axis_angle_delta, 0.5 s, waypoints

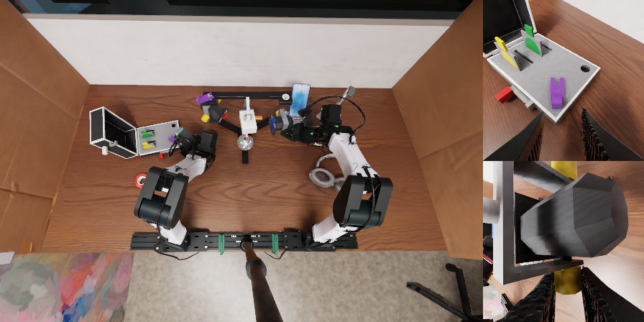R 412 -158 152, 35 69 -63, 15 -71 -69, 22. L 401 270 85, 56 67 -48, 78 -62 5, 32. Camera 26 39 902, 33 -2 -94, 0 -100 2

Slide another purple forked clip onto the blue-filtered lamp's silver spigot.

right position: 1.4 1.5 2.9; rotation: 0.35 -0.12 0.93 3.9; gripper: 0.0
left position: -0.2 0.9 -0.6; rotation: 0.76 0.56 0.33 3.0; gripper: 3.2
